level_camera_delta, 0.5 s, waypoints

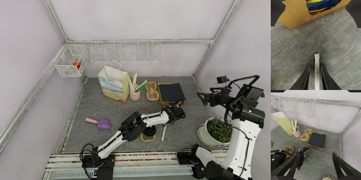R 389 508 395, -32 43 84, 93 0 36, 87. L 250 855 404, 17 87 46, 93 1 -36, 29. Camera 875, 0 78 63, 100 0 0

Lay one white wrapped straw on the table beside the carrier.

R500500500500500500501 L495466500500500501501
